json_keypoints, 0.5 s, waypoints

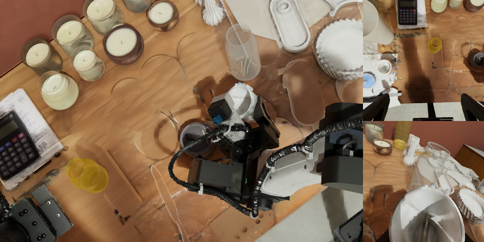R 308 -129 93, 78 -56 -28, -44 -81 38, 57. L 284 257 316, 46 -2 -89, -4 -100 0, 93. Camera 6 10 919, 40 -3 -92, -55 -80 -22
{"right": {"points": [214.0, -61.8, 126.8, 325.0, -97.3, 78.7, 290.7, -160.1, 107.7]}, "left": {"points": [228.3, 259.4, 422.1, 281.6, 200.7, 315.7, 285.7, 313.9, 315.6]}}

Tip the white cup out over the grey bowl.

{"right": {"points": [214.8, -27.8, 126.7, 315.5, -77.7, 80.9, 306.5, -104.1, 104.5]}, "left": {"points": [228.3, 259.4, 422.2, 281.7, 200.3, 315.8, 285.8, 314.3, 315.7]}}
